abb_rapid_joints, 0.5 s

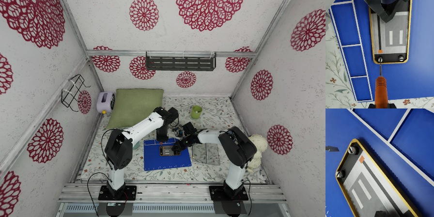R joints 32 108 53 -13 -42 5, 250 -13 18, -11 71 -69, 55 -54 -64, 0. L joints -42 109 97 -78 0 49, 260 62 132, 1 0 -100, -100 3 -1, 13. Camera -132 71 868, 66 -1 -75, 0 -100 2
T_ROB_R: MoveAbsJ [32.5,108.1,53.1,-12.5,-42.5,5.4], vmax, fine, tool0;
T_ROB_R: g_MoveTo 0.0;
T_ROB_L: MoveAbsJ [-42.5,109.4,96.9,-78.1,0.1,48.6], vmax, fine, tool0;
T_ROB_L: g_MoveTo 13.3;

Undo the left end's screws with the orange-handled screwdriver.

T_ROB_R: MoveAbsJ [32.4,108.6,53.3,-13.5,-41.7,5.3], vmax, fine, tool0;
T_ROB_L: MoveAbsJ [-42.4,109.6,97.6,-78.3,0.6,48.4], vmax, fine, tool0;
T_ROB_L: g_MoveTo 0.2;
